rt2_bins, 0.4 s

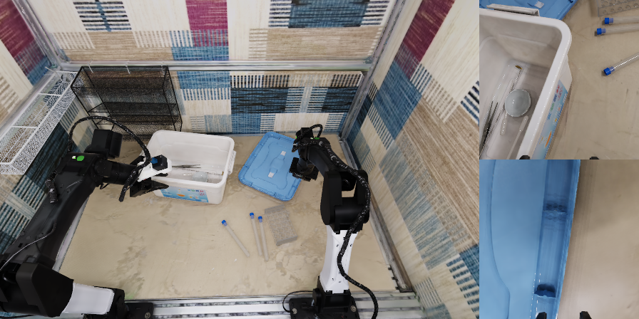R 450 -312 67, 21 -9 -97, -39 -92 0, 22. L 311 164 266, 29 -66 -69, -96 -16 -25, 35. Camera -122 -53 886, 63 -2 -77, -3 -100 0

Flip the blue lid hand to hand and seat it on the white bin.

0 136 124 120 128 128 118 195 128 128 128 128 128 128 156
